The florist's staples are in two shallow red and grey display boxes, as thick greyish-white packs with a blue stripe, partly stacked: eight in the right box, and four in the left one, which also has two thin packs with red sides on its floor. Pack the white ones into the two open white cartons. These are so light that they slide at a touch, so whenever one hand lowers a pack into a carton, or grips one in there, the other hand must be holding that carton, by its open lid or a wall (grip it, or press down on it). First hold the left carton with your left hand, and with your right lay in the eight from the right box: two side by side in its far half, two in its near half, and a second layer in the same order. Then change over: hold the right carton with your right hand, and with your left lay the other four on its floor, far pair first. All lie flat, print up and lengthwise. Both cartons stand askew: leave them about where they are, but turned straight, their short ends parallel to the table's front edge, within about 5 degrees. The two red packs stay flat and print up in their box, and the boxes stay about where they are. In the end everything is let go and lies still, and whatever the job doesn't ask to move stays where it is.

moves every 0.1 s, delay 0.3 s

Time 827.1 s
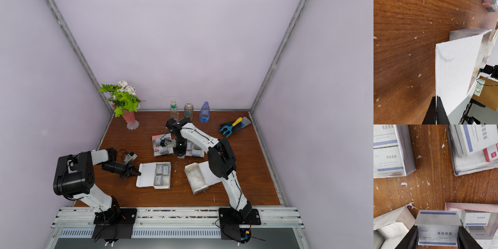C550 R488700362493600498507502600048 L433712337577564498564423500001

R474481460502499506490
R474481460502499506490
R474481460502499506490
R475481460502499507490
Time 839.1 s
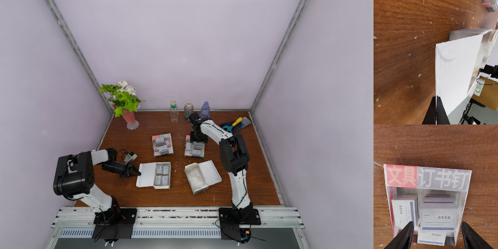C550 R520708388500598519600501496064 L433712337577564498564423500001

R500510498
R500508499
R500508498
R500508498
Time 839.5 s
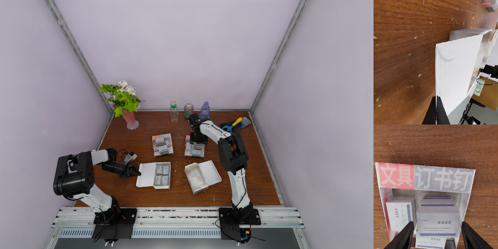C550 R520711388501598518600500496064 L433712337577564498564423500001

R500508498
R500508498
R500505498
R500502498
hold
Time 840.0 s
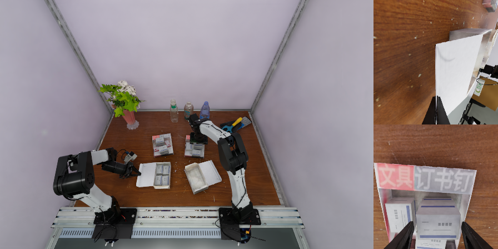C550 R520712388501599517600500496064 L433712337577564498564423500001

hold
R500500499500500500480
R500500499500500500480
R500500499500500500489
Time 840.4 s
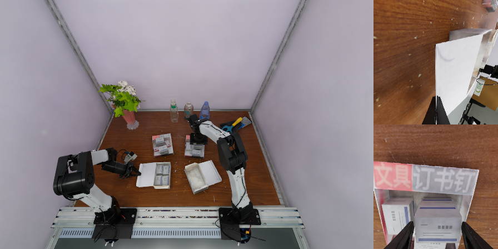C550 R520713388501599516600499496064 L433712337577564498564423500001

hold
hold
hold
R500494499500500500481
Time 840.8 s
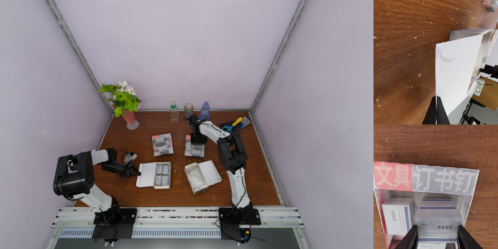C550 R520713388501599516600499497048 L433712337577564498564423500001

R500488499502500501481
R500476499504500502482
R500465499506500503490
R499459499506494502490
R498457499506487502490
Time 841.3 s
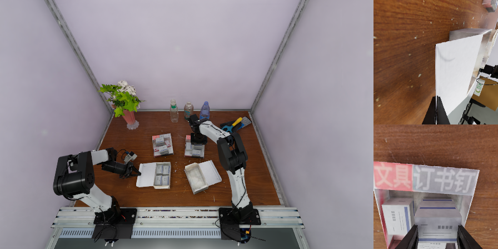C550 R520713388501599516600499497047 L433712337577564498564423500001

R492460495504480501490
R486462492503476501490
R480466489504473501490
R476471486504471501490
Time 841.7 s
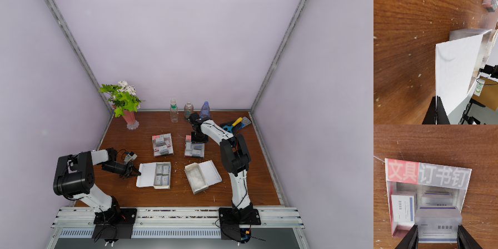C550 R520706387499598519600500503047 L433712337577564498564423500001

R467475480504471501490
R463481475504471501490
R472485479503479501490
R472486478503479502490
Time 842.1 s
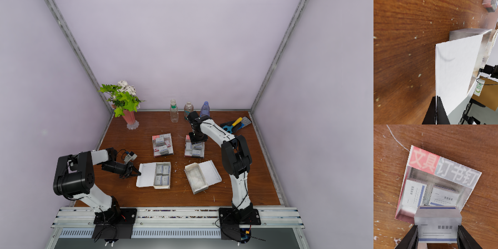C550 R515701383495598519595499530047 L433712337577564498564423500001

R470485479503479502490
R475485484504483502490
R470485481504481503490
R467485478504479503490
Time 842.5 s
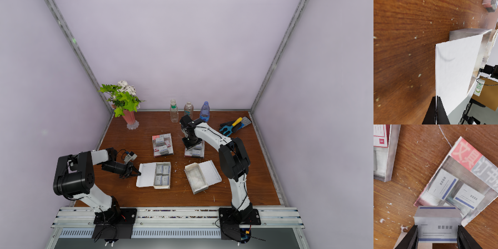C550 R506701376493598516586498551047 L433712337577564498564423500001

R474485483503483503490
R470484481503482503490
R467485479503480503490
R473484484503484503490
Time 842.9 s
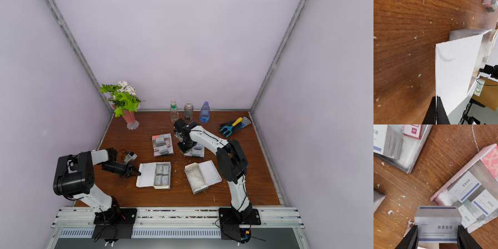C550 R497702370490598515574497567047 L433712337577564498564423500001

R468485481503481503490
R466485480503479503490
R472486485503483503490
R468489481502481502490
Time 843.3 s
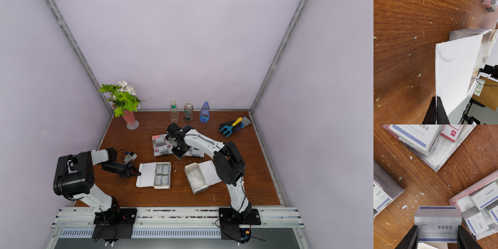C550 R489702363488598513561497579047 L433712337577564498564423500001

R466493478501480501490
R472494484500483501490
R469497479500481500490
R471498478499481500490
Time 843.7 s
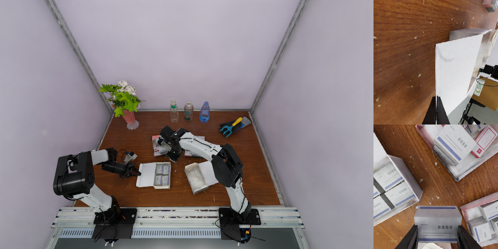C550 R482699358485598514548495588048 L433712337577564498564423500001

R474497482500483500490
R474498481499482500490
R478498483499482500490
R480499486499483500490
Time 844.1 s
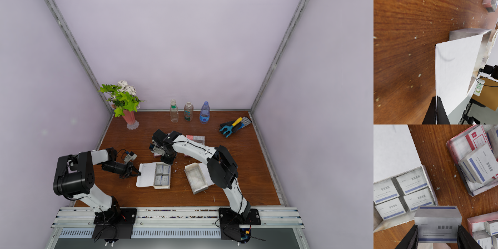C550 R472700352483598511528494596048 L433712337577564498564423500001

R484501487499486500490
R486502489499489501490
R488502491499491501490
R488502492499492501490
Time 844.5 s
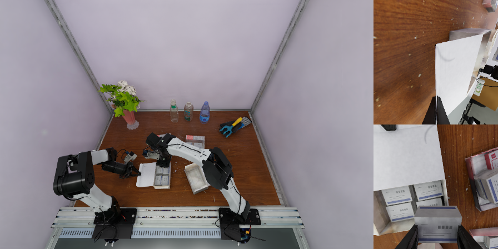C550 R467700348483598509515494599048 L433712337577564498564423500001

R487502493499493501490
R486502493499493502490
R486501492499493502490
R489499494499495502490
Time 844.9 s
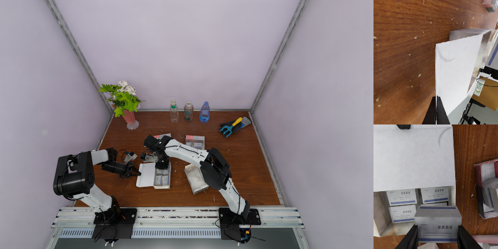C550 R465702346484598507506494600048 L433712337577564498564423500001

R490497496500497503490
R491496498500498503490
R491496498500498503490
R492496497499498503490
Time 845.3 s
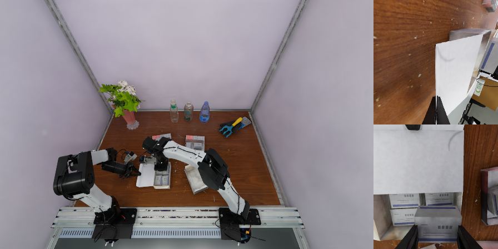C550 R463704345484599506501494600048 L433712337577564498564423500001

R493496497
R493496498
R494497499
R496498500
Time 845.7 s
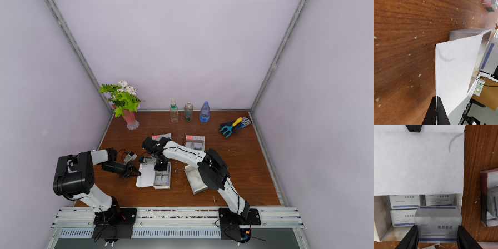C550 R463704344483598505500495600048 L433712337577564498564423500001

hold
hold
hold
hold
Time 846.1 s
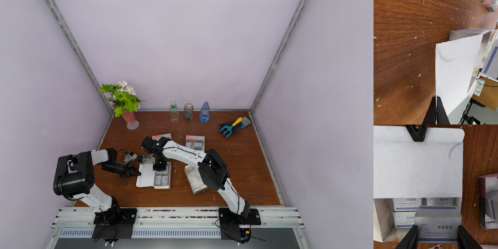C550 R461702344481598505499495600048 L433712337577564498564423500001

hold
hold
R501505501500501498508
R502509501500501497500
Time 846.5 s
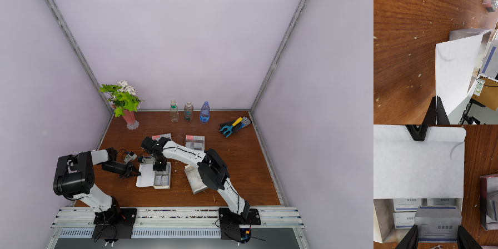C550 R461703344481598505499495600048 L433712337577564498564423500001

R501515501500501497500
R501518501499501496500
R499517501
R498516501499501499500
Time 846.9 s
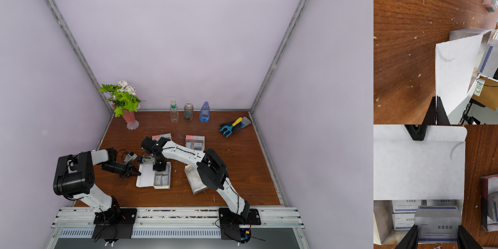C550 R461705344482598504499496600048 L433712337577564498564423500001

R495511501
R493507501500501502500
R495508500
R497510499498501500500
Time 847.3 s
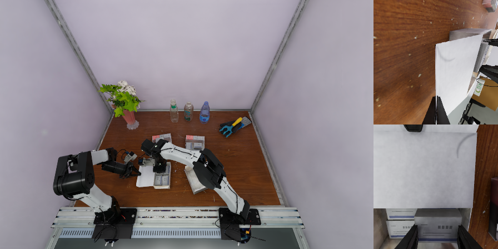C550 R460710344485599503499497600048 L433712337577564498564423500001

R498510499
R499510499
R499506500499501500514
R499505500499501500512
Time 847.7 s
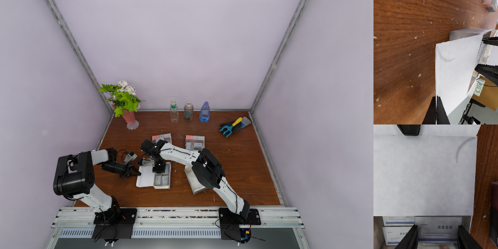C550 R459712345484599502499498600048 L433712337577564498564423500001

R500505500499501500507
R501504500
R501503500
R501502500
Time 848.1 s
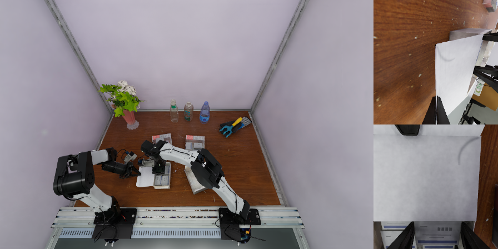C550 R459713345484599502499498600060 L433712337577564498564423500001

R502495500501501500500
R503487501502501501500
R503476501503500502500
R504466501504500503500
R505458501504508503500
R504451503504515504500
R509449507504521504505
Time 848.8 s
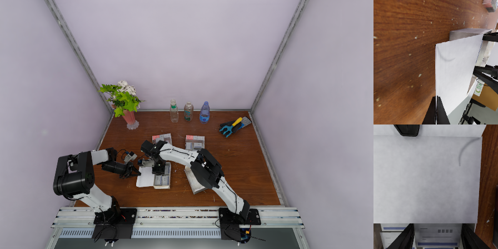C550 R459713344484599501499498600060 L433712337577564498564423500001

R516452510503525503505
R522463510501528501500
R523471512501530501500
R529479517501531501500
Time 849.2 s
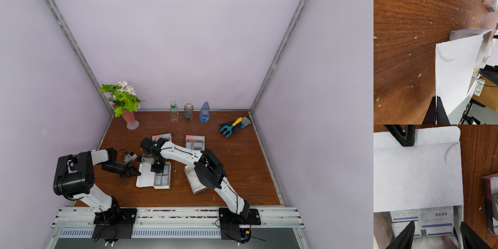C550 R460704345482598505514498599064 L433712337577564498564423500001

R537484521501532501500
R543487523501532500500
R542487525502532501500
R539487526503531502500
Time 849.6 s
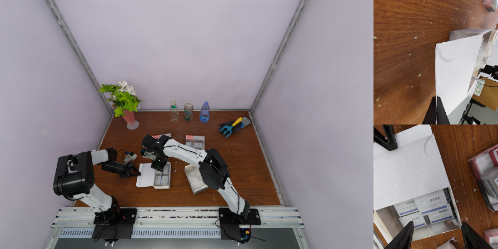C550 R466701347484599506539500592064 L433712337577564498564423500001

R539488524503530502500
R539488524503530502500
R539488524503530502500
R540488525503530502500
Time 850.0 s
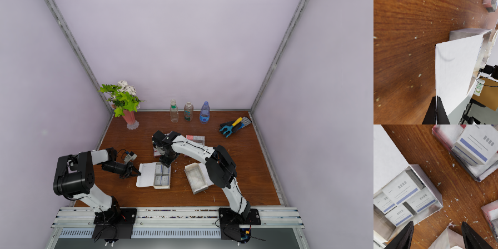C550 R477702352488599508562501578064 L433712337577564498564423500001

R540488524503530501500
R541489524503530501500
R541490523503529500500
R542490522503529500500
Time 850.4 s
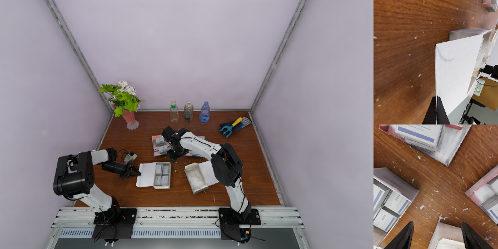C550 R488702359490599509582503558064 L433712337577564498564423500001

R542490521503529500500
R540491519502530499500
R537491517502530499500
R534497515502527499500
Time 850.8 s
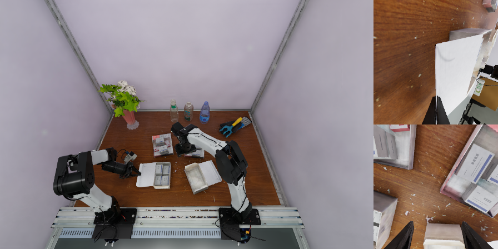C550 R500703366493599510596503529064 L433712337577564498564423500001

R532502513502523498500
R528504510502518498500
R522507508503514498500
R517508506503510498500
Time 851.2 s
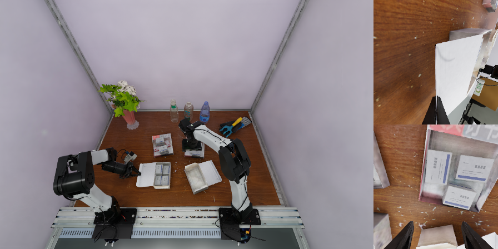C550 R508703370495599510600504506064 L433712337577564498564423500001

R515509505503508497500
R513507506503507497500
R513507506503506497500
R514509505502506497500
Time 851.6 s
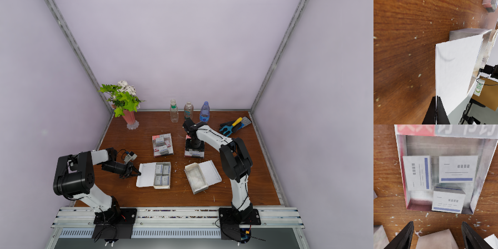C550 R512707372496599510600504493064 L433712337577564498564423500001

R515511504501506496500
R514511504501506496500
R513510503501505496500
R513507502501504496500
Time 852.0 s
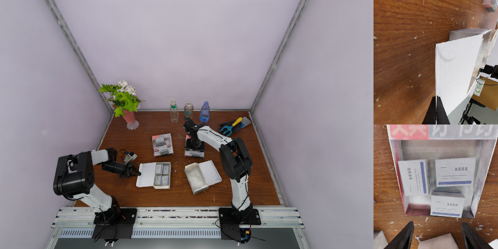C550 R513709373496599511599505489064 L433712337577564498564423500001

R513505501501503496500
R512503502501503496500
R512503501501502496500
R512503501501502496500
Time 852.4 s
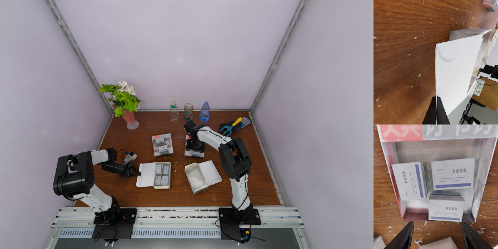C550 R514711373496599511599505487064 L433712337577564498564423500001

R512503501501502496500
R510502501501502496500
R507500501501501497500
R503499500
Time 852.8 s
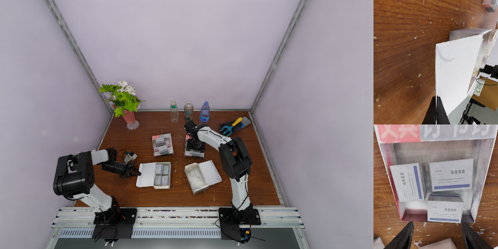C550 R515711373497599512599504486064 L433712337577564498564423500001

hold
hold
hold
hold
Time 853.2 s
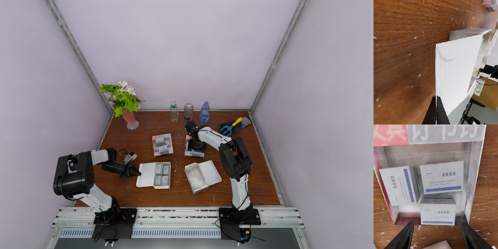C550 R517712373500599512599502485064 L433712337577564498564423500001

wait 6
R499503500
R499508501499501500500
R499511501
R498513502498501500500
R498516501
R499518501497500499500
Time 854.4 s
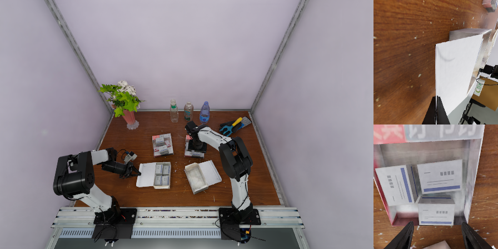C550 R517712373501599512599501484064 L433712337577564498564423500001

R499518501497500499500
R499516501497500499500
R498514501
R498513501
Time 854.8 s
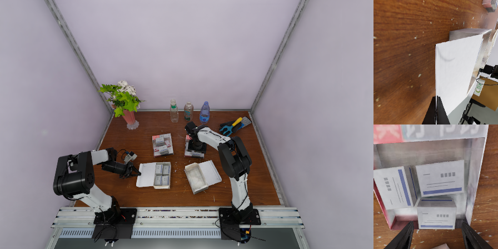C550 R517715373501599511599500484064 L433712337577564498564423500001

R498511502
R498510501
R499510500
R499510500
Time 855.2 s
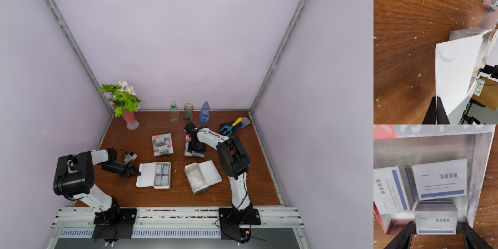C550 R517716373502599510599500484064 L433712337577564498564423500001

R499510500
R499510500
R499508500
R499504500
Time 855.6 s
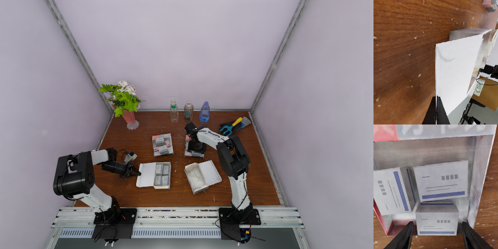C550 R517717374502599510599500484064 L433712337577564498564423500001

hold
hold
hold
R499499500500500500480
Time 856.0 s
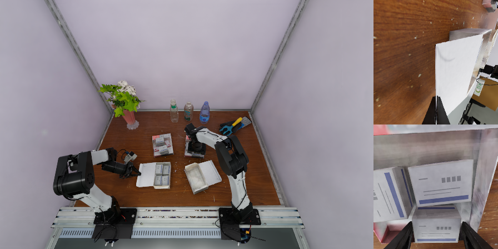C550 R517719373503600509599499484064 L433712337577564498564423500001

R499499500500500500480
R499499500500500500489
hold
hold
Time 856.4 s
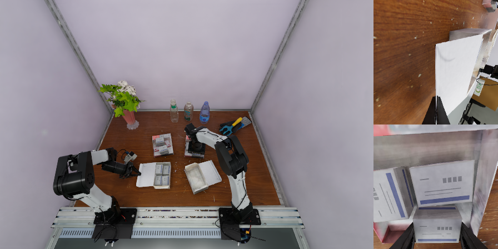C550 R517719373502600509599499484052 L433712337577564498564423500001

hold
R500493501501500501481
R500487501502500501481
R499475501504500503482
R499463501506500504490
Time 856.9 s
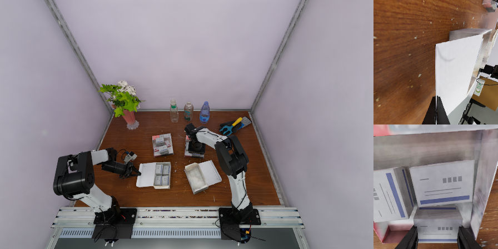C550 R517719373502600509599499484047 L433712337577564498564423500001

R499453502507493504490
R499446503507486504490
R493447499506479503490
R489450494506475502490
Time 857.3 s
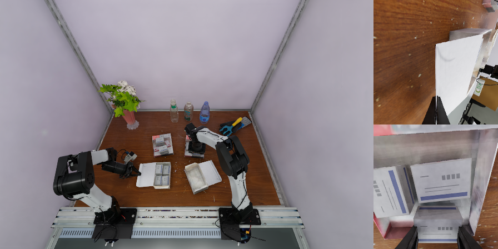C550 R517716373501600510599500484047 L433712337577564498564423500001

R487461490505472501490
R486470488505471501490
R480479486505469501490
R476483485505469502490
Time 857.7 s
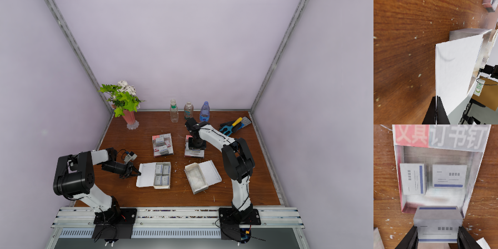C550 R515704374497599514600503500047 L433712337577564498564423500001

R473486483505469502490
R471487481506470503490
R470489481506470503490
R469489481506470503490
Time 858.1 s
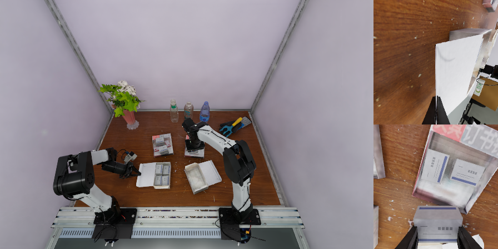C550 R509701369493599514595502531047 L433712337577564498564423500001

R469488482506470504490
R469488482506471504490
R469489482506471504490
R469489482506471504490
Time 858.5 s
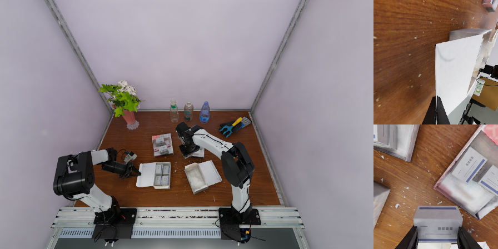C550 R501701364490599513585502553047 L433712337577564498564423500001

R468490481506470504490
R468490482506470504490
R467491482505470504490
R466491483505470504490
